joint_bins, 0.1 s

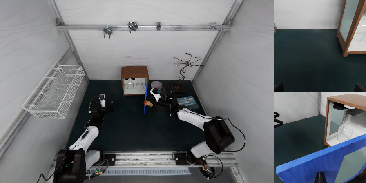R joints 27 89 50 22 -28 -9, 369 -27 209, 54 80 -25, 83 -55 2, 0. L joints -2 63 25 19 -1 1, 357 297 168, 94 -2 -33, -2 -100 -1, 94. Camera -130 65 883, 64 -1 -77, -1 -100 1

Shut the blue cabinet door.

137 140 141 127 141 132 0 131 128 128 129 129 128 255
